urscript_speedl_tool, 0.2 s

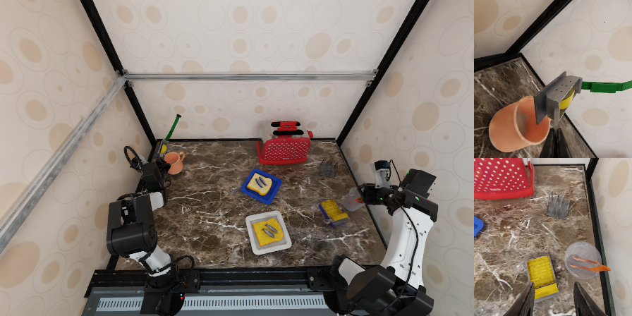R 480 637 384, 0 71 71, 100 0 0, 39. L -351 701 578, -21 19 96, 57 -77 28, 4. Camera 879, 0 77 64, 100 0 0

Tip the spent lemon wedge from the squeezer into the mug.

speedl(in_tool([0.000, 0.000, 0.000, 0.00, 0.00, 0.00]), a=5) # right
rq_move(146) # right
speedl(in_tool([0.004, -0.004, 0.001, -0.02, -0.03, 1.23]), a=5) # left
rq_move(255) # left
